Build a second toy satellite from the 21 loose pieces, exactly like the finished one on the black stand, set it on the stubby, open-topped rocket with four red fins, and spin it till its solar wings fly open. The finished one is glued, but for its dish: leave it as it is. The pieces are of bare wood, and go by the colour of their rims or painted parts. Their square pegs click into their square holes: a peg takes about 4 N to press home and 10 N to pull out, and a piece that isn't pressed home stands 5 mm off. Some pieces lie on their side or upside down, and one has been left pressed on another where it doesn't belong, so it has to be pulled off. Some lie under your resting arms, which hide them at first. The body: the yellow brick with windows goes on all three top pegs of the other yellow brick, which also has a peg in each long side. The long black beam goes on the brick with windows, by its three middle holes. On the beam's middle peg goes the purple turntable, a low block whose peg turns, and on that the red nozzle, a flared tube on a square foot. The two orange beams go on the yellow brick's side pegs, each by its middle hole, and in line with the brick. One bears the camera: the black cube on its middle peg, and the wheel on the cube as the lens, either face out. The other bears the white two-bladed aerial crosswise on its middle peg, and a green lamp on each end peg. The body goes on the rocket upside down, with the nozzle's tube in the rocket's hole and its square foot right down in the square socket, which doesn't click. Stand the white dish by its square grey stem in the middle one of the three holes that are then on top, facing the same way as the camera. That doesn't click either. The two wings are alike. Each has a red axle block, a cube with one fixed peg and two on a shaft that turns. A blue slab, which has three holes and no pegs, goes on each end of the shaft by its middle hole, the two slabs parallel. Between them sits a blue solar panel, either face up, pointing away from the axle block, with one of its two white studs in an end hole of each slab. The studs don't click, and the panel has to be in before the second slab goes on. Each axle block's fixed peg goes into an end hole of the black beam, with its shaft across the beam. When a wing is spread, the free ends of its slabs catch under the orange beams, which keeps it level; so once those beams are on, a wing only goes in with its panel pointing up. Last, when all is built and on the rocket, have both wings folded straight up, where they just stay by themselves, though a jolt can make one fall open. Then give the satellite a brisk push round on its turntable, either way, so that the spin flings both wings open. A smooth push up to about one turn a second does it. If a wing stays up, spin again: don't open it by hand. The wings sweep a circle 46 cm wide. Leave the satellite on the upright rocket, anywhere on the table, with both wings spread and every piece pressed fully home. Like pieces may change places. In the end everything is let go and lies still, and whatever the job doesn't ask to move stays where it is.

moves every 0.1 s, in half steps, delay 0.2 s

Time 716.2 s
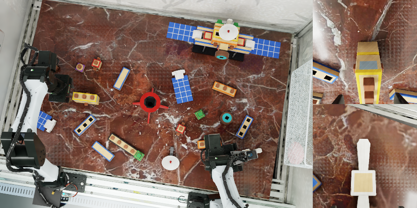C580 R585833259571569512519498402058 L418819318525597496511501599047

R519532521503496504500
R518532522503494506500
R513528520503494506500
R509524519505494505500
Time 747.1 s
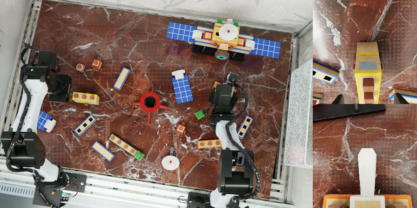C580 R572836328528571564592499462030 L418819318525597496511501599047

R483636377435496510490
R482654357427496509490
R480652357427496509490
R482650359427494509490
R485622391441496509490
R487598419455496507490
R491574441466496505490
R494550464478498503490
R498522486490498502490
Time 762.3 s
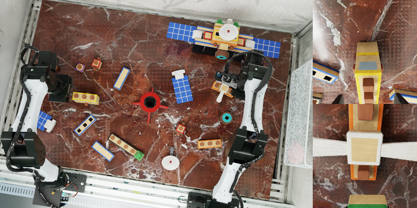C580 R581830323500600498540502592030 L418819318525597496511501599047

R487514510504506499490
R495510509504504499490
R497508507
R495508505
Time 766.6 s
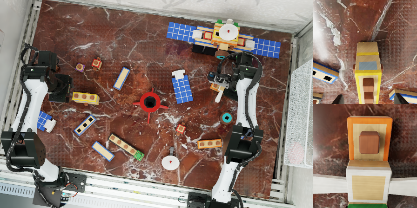C580 R577836324500600498542502591030 L418819318525597496511501599047

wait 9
R502500502
R503504504504500497490
R501518496500500498490
R500534488494500501490
R497546478488500502490
R495558468482500503490
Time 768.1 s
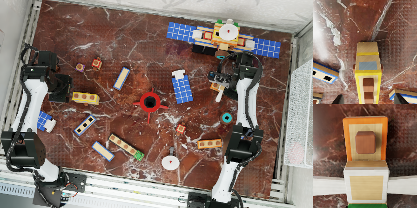C580 R577836324500600499542501591030 L418819318525597496511501599047

R494572460478500503490
R493586453474500504490
R493582457476500504490
R493578457476500504490
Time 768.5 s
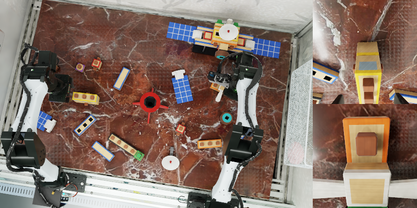C580 R577837324500600499542501591030 L418819318525597496511501599047

R495558466482500503490
R498538476488500502490
R500518486494500499490
R501498496500500498490
R501500496
R501500496
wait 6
R501500496
R501500494
R501500494500500498514
R501500496500500500506
R500500498500500500505
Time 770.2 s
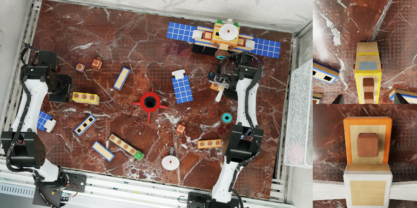C580 R577837324500600500542500591030 L418819318525597496511501599047

R499494504
R501492504
R501492504
R501492504
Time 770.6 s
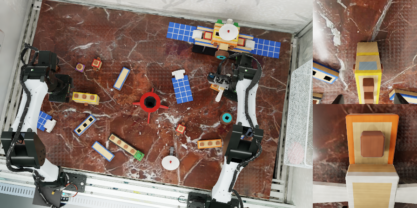C580 R577838324501600499542501591036 L418819318525597496511501599047

R504488501 L527500476500504498500
R508484499500500502500 L553496453500506498500
R508476501 L585488422499512496500
R504470501 L605472409505514495500
R500468500 L614472401507516493500
R495470497498498502500 L616480397505518491500
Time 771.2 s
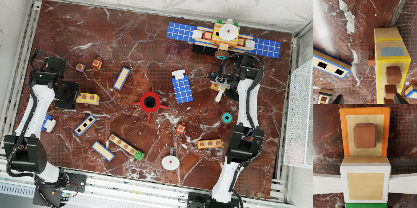C580 R579836325501600500544499590036 L429819307524597491520504598047

R499464494 L616494397500520490506
R501460492 L614502399500522490506
R502452490 L614514401498524488505
R504452487 L615520403500526488500
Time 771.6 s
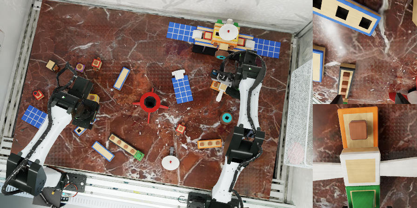C580 R579831325501600501544499590036 L448818288525596488536502593052

R500466484 L604528415498524488500
R498480484 L596532426498520488500
R496490486 L575534450500510490500
R495490491 L559538464499504492500
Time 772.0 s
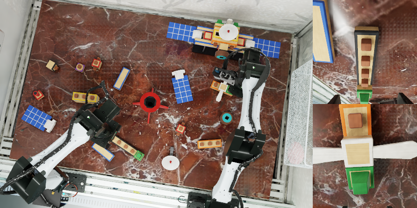C580 R580826325501600501544499590036 L464822272525595482553502585054

R495490495 L538534482
R497490494 L527528494
R497490496 L518518499
R498490498 L512512498
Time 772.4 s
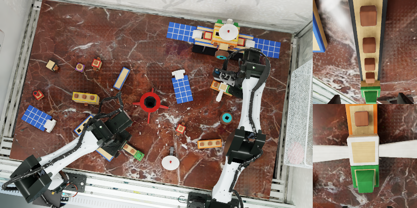C580 R580826324501600499544501590036 L470826268527594481556501583054

R498490500 L510508496
R498492502 L507506495
R498494502 L505506493
R498496502 L503506493
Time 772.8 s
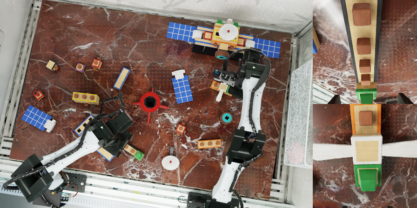C580 R580825324500600499543501590036 L471827268528594482555500584054

L503506495
L502504498
hold
hold
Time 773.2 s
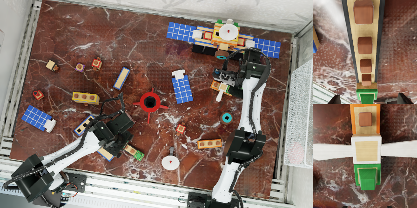C580 R580825324500600499543501590036 L472828268528594481554500584054

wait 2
L505514495
L509528493
L515544490
L519552491
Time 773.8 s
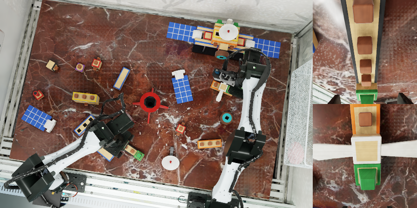C580 R580825324500600499543501590036 L472830266528594481555501584054

L522548497
L524540500503498495500
L521528505503498493500
L519520507503498493500
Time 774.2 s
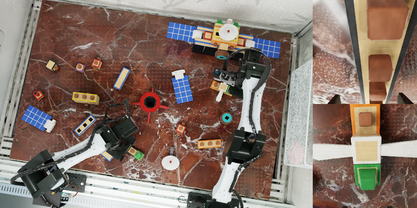C580 R580825324500600499543501590036 L474838264526594479555503583054

L513512506
L511504504
L507500503502500498494
L502500502502500500494
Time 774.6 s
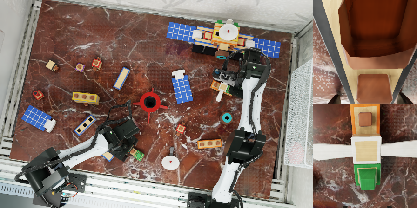C580 R580825324500600499543501590036 L476841264529594480555501584054

hold
hold
hold
hold
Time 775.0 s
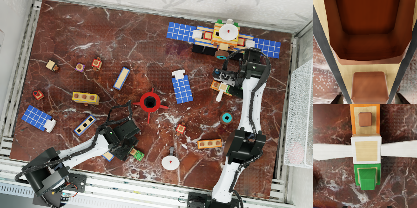C580 R580825324500600499543501590036 L476841264529594480555501584049

L500500502500500500492
L500500502500500500492
L500500502500500500495
hold
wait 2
